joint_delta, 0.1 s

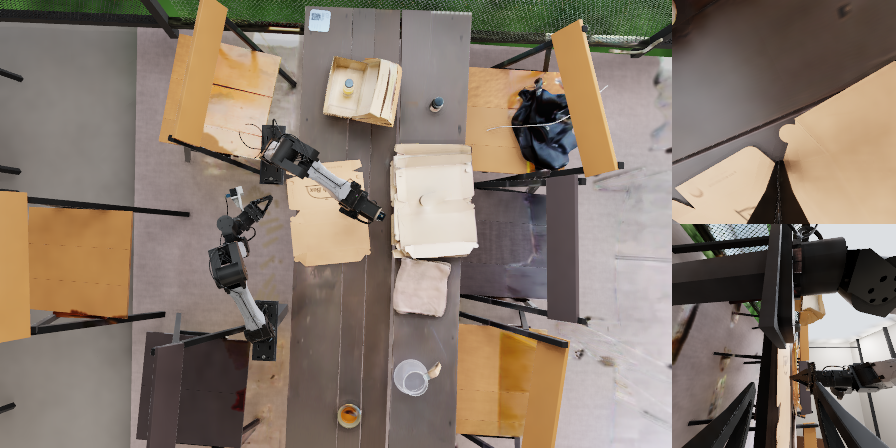R joints 110 140 53 72 65 -71, -5 151 22, 71 70 -11, 14 2 99, 61. L joints -30 107 62 -38 -2 -4, 302 143 15, 13 -4 -99, -44 -90 -2, 0. Camera 228 8 1987, 0 3 -100, 100 4 0

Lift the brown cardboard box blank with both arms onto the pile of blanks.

R500500500500500500499 L494474507418514493500
